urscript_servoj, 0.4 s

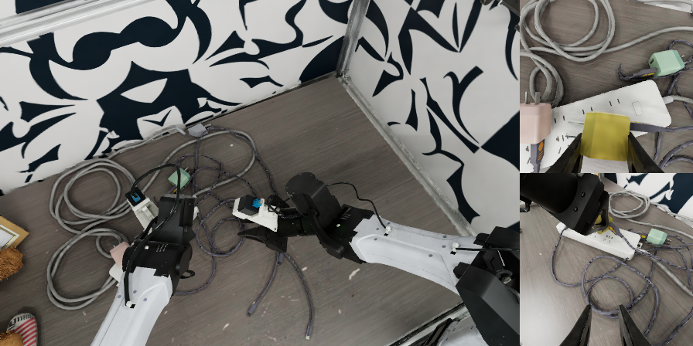R joints 19 99 51 11 -32 -21, 391 -77 100, 46 72 -52, 84 -55 -2, 29. L joints -34 123 96 -34 -27 -40, 475 87 80, 61 14 -78, 23 -97 0, 45. Camera 164 -9 776, 43 -20 -88, -45 -89 -1
servoj([0.3307, 1.7197, 0.8876, 0.1875, -0.5553, -0.3584]) # right
rq_move(177) # right
servoj([-0.5890, 2.1385, 1.6705, -0.5991, -0.4656, -0.7054]) # left
rq_move(135) # left

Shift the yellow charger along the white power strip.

rq_move(174) # right
servoj([-0.6130, 2.2195, 1.7840, -0.7384, -0.5433, -0.9247]) # left
rq_move(255) # left
